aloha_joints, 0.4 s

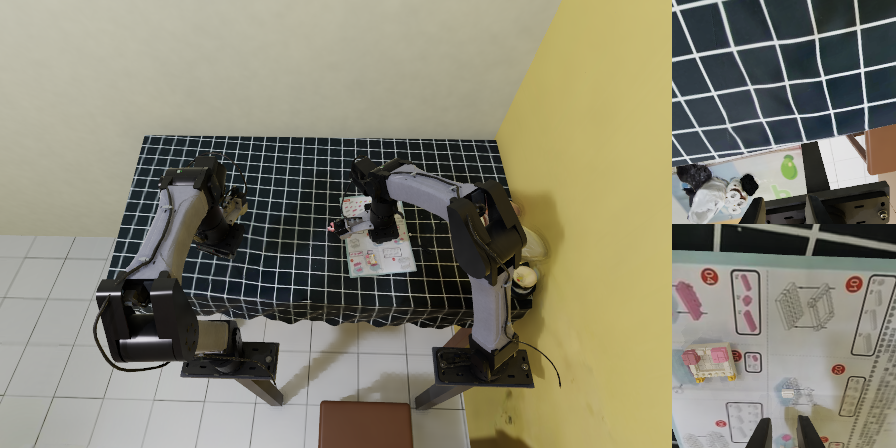R joints 36 116 86 -60 1 -64, 304 -57 39, 0 -1 -100, 98 18 0, 16. L joints 3 74 63 -78 1 18, 201 293 137, -1 0 -100, -25 -97 0, 25. Camera -174 30 879, 52 2 -85, 3 -100 -1
[0.045, 1.299, 1.096, -1.362, 0.009, 0.307, 0.28, 0.630, 2.027, 1.501, -1.043, 0.017, -1.124, 0.18]

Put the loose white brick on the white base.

[0.045, 1.299, 1.096, -1.362, 0.009, 0.307, 0.28, 0.625, 2.046, 1.475, -1.001, 0.017, -1.129, 0.19]
